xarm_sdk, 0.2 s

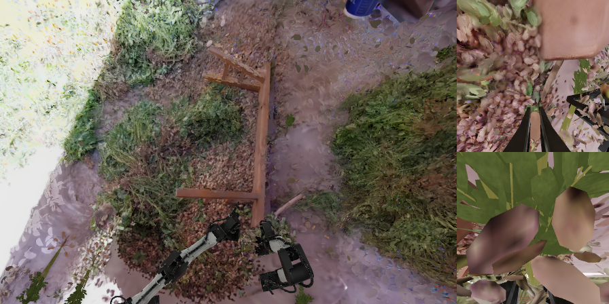R 174 -266 81, 2 42 -91, -100 3 -1, 29. L 255 -185 97, -5 -46 -89, -45 -79 43, 13. Camera 70 -101 1520, 44 -8 -89, -18 -98 0
right.set_servo_cartesian([174.0, -266.0, 80.7, -179.6, 25.0, -91.7])
right.set_gripper_position(258)
left.set_servo_cartesian([255.1, -184.5, 97.1, 154.1, -9.6, -24.9])
left.set_gripper_position(114)

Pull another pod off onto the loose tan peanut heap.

right.set_servo_cartesian([174.0, -266.0, 80.7, -179.7, 25.0, -91.8])
right.set_gripper_position(0)
left.set_servo_cartesian([298.3, -178.6, 120.2, 158.8, -23.1, -22.9])
left.set_gripper_position(93)
